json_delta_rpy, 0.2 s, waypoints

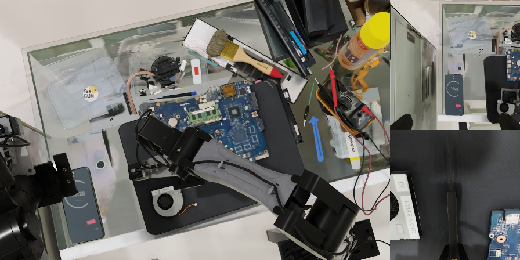R 246 39 50, -1 10 -99, 100 -4 -2, 7. L 275 274 314, 46 0 -89, 1 -100 1, 92. Camera 139 36 1139, 16 -4 -99, -24 -97 0

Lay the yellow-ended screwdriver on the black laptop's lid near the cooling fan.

{"right": {"position": {"x": 1.6, "y": 0.5, "z": -7.6}, "rotation": {"roll": -0.8, "pitch": -0.5, "yaw": 0.5}, "grip": 0.00}, "left": {"position": {"x": 0.0, "y": -0.1, "z": 0.0}}}
